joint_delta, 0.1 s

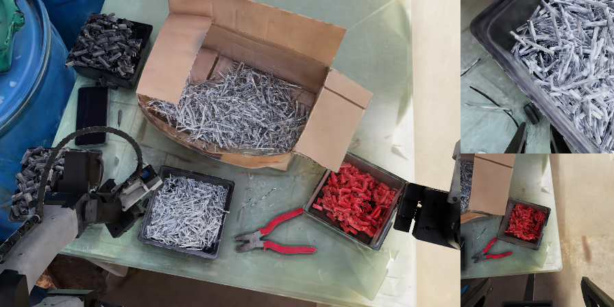R joints -13 77 98 -84 -5 -11, 273 -276 316, 45 0 -89, -1 -100 0, 93. L joints 12 76 27 -24 24 49, 238 213 26, 35 -34 -87, -66 -75 3, 26. Camera 51 -32 896, 37 9 -92, 24 -97 0

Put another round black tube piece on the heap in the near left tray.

R500500500500500500501 L491521494543488484501
